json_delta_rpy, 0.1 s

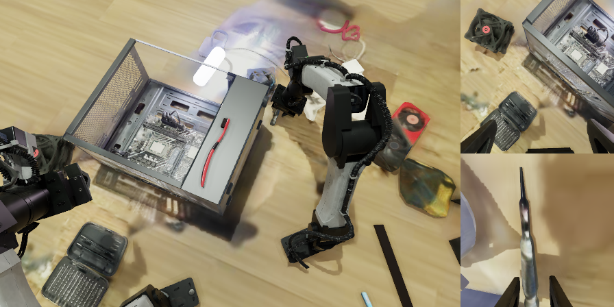R 403 -300 17, 11 17 -98, -70 -69 -19, 30. L 275 265 319, 47 -3 -88, -3 -100 2, 93. Camera 57 10 803, 32 -12 -94, -36 -93 0

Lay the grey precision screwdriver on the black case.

{"left": {"grip": 1.00}}
